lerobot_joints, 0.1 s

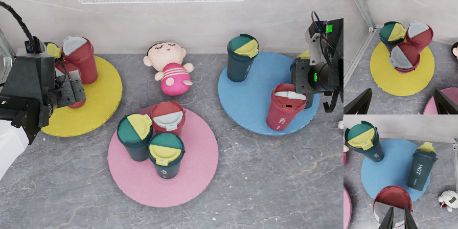R joints 1 102 99 -50 -2 -2, 467 -292 238, 59 4 -81, 6 -100 0, 16. L joints -9 90 77 -32 -18 -17, 445 289 236, 72 19 -67, 27 -96 1, 93. Camera -4 -6 866, 51 3 -86, 1 -100 -2
{"right_j1.pos": 0.6, "right_j2.pos": 102.3, "right_j3.pos": 98.5, "right_j4.pos": -49.8, "right_j5.pos": -2.0, "right_j6.pos": -2.4, "right_grip.pos": 18, "left_j1.pos": -9.1, "left_j2.pos": 89.8, "left_j3.pos": 77.1, "left_j4.pos": -31.6, "left_j5.pos": -18.1, "left_j6.pos": -17.0, "left_grip.pos": 100}

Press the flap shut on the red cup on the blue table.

{"right_j1.pos": 2.0, "right_j2.pos": 103.5, "right_j3.pos": 100.3, "right_j4.pos": -50.3, "right_j5.pos": -0.6, "right_j6.pos": -1.0, "right_grip.pos": 17, "left_j1.pos": -9.1, "left_j2.pos": 89.8, "left_j3.pos": 77.1, "left_j4.pos": -31.6, "left_j5.pos": -18.1, "left_j6.pos": -17.0, "left_grip.pos": 100}
